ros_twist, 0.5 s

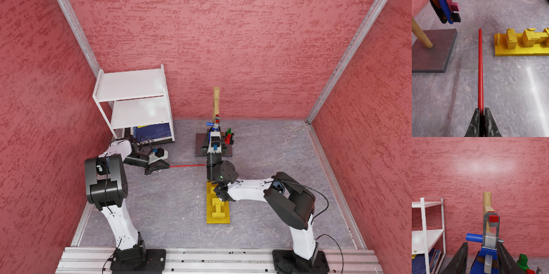R 395 27 308, 94 2 33, 2 -100 1, 35. L 355 232 113, 9 -84 -53, -100 -6 -7, 6. Camera -116 57 901, 63 0 -77, 1 -100 1

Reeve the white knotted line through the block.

right_twist: {linear: {x: -0.007, y: -0.022, z: 0.002}, angular: {x: -0.39, y: 0.09, z: 0.01}}
right_gripper: {position: 0.036}
left_twist: {linear: {x: -0.080, y: 0.030, z: 0.077}, angular: {x: 0.04, y: -0.41, z: 0.16}}
left_gripper: {position: 0.000}
